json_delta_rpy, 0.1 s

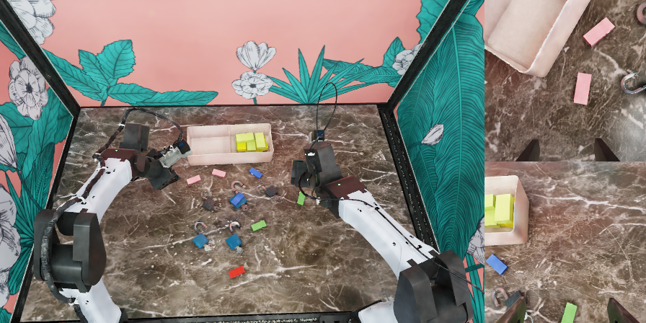R 409 -200 138, 68 0 -74, -4 -100 -4, 68. L 433 195 83, 32 -39 -87, -84 -54 -7, 45. Camera -10 3 920, 49 -2 -87, -3 -100 0

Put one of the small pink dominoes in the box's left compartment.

{"right": {"position": {"x": -8.1, "y": -8.6, "z": 0.6}, "rotation": {"roll": -0.2, "pitch": -0.3, "yaw": -0.9}}, "left": {"position": {"x": 5.2, "y": -7.9, "z": -6.4}, "rotation": {"roll": 0.0, "pitch": 0.7, "yaw": -2.1}, "grip": 0.49}}
